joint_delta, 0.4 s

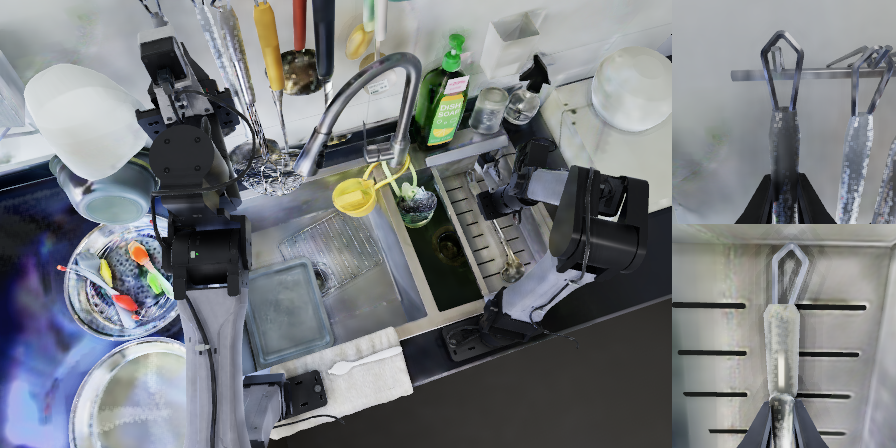R joints -31 102 42 -17 -7 -32, 272 -360 -42, 25 1 -97, 3 -100 0, 16. L joints -13 70 80 -2 -14 2, 400 178 507, 99 1 13, 2 -100 -3, 18. Camera 7 103 908, 33 -10 -94, -30 -96 0

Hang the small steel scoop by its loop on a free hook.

R500500500500500500484 L502490481500505501482
